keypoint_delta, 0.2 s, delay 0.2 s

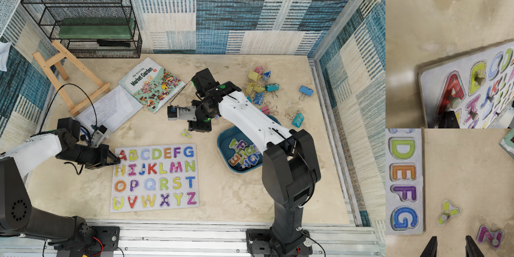R -16 710 321, -45 89 2, -4 -4 100, 28. L -281 773 207, 64 77 2, 77 -64 5, 0. Camera 791, -1 92 40, 100 1 0

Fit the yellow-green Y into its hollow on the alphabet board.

R502508505495492479488496488 L498509496491508495490506495
